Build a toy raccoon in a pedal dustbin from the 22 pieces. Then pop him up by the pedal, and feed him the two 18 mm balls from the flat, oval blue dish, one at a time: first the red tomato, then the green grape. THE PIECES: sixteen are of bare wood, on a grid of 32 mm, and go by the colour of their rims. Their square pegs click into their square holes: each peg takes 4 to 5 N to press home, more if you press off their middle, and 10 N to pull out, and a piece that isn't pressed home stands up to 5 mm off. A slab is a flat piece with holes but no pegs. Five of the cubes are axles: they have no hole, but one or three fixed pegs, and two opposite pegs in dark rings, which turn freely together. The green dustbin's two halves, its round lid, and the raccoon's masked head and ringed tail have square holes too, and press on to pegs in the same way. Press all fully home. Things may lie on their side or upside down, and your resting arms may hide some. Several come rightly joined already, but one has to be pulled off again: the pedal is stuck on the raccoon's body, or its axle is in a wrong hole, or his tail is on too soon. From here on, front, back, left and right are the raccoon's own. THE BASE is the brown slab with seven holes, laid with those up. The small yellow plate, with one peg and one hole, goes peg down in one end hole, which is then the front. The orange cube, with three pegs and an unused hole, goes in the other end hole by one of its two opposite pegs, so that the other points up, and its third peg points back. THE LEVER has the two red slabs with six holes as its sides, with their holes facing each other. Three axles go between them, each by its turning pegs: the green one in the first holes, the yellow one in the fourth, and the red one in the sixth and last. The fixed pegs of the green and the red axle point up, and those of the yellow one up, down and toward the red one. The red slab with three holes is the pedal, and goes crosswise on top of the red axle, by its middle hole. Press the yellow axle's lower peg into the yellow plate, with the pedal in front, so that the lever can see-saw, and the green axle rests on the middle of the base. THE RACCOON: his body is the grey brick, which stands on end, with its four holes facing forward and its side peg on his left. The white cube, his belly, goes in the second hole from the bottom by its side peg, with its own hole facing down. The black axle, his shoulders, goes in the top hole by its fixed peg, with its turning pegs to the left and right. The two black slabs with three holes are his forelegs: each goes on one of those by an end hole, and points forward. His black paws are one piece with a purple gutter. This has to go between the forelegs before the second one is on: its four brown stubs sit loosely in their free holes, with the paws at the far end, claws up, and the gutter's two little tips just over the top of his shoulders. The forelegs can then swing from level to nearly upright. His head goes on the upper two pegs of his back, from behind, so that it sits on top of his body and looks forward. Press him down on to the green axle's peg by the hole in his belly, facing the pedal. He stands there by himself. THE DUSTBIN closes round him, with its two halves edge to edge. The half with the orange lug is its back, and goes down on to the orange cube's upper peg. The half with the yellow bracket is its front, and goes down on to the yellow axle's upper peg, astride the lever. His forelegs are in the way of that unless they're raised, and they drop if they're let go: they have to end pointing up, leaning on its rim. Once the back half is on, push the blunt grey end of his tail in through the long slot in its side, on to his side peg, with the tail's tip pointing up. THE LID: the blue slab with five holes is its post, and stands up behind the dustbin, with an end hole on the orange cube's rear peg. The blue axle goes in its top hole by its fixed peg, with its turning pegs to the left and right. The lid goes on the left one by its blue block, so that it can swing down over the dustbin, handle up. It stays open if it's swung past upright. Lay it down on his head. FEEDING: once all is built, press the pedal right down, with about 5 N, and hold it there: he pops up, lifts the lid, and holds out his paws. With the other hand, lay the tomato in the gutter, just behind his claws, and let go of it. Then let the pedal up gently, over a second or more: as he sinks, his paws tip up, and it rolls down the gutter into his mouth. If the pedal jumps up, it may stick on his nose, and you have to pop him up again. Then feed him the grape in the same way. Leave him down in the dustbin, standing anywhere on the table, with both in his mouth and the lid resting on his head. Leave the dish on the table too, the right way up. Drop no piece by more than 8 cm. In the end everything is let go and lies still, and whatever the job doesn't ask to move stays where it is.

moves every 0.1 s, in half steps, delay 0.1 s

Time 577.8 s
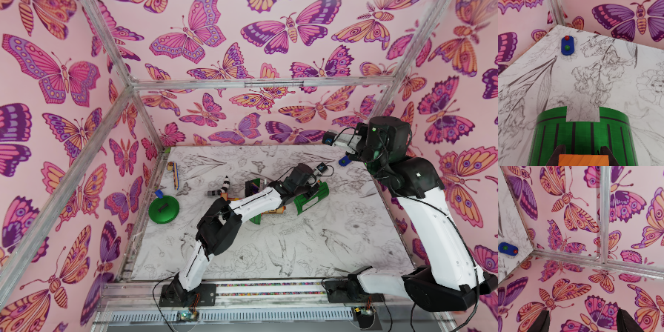C552 R581611374517533593508406532052 L569683376572549550551511415028

L546498438498518488490
L545504434496518489490
L548510425496520489490
L551512420495520489490
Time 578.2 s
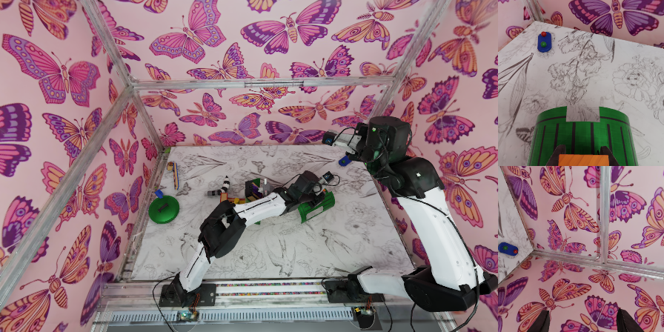C552 R581611374517533593508406532052 L574687367575551542544508411028

L545502434496518489490
L541504437496516489490
L536504441498516488490
L528496454500512487490
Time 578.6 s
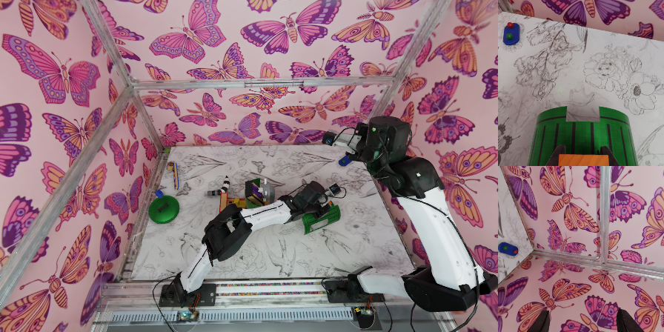C552 R581611374517533593508406532052 L579694357578554533536505407028

L528498454498512488490
L527496458500510487490
L526492463500510487490
L525492465500508487490
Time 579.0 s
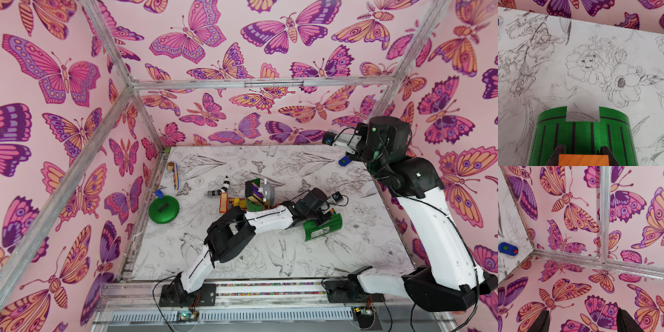C552 R581611374517533593508406532052 L581698351578555528532503405028

L522490468500508487490
L519486473500506487490
L518484476500506487490
L518478482502504487490
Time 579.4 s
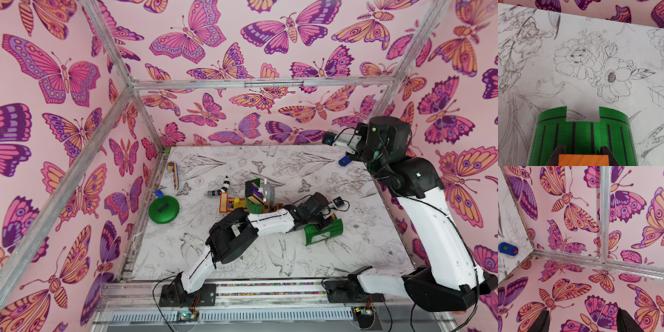C552 R581611374517533593508406532052 L582702347579556525529501404028

L518478482502506487490
L517482480502506487490
L518486478500506487490
L516486478501506489490
